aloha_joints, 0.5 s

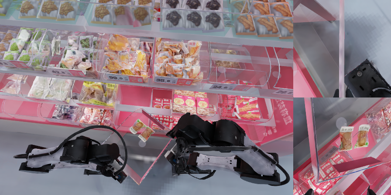R joints 67 57 89 -92 1 -74, 68 -91 407, 21 47 -86, 56 67 49, 53. L joints -88 30 53 -85 6 43, -13 142 282, -10 -47 -87, -74 62 -25, 4. Camera -113 33 1025, 53 -2 -85, -1 -100 2
[-1.537, 0.524, 0.918, -1.481, 0.112, 0.759, 0.05, 1.177, 0.999, 1.561, -1.609, 0.015, -1.300, 0.57]

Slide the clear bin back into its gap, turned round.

[-1.749, 0.567, 0.978, -1.484, 0.134, 0.937, 0.00, 1.502, 0.913, 1.461, -1.624, -0.037, -1.387, 0.57]
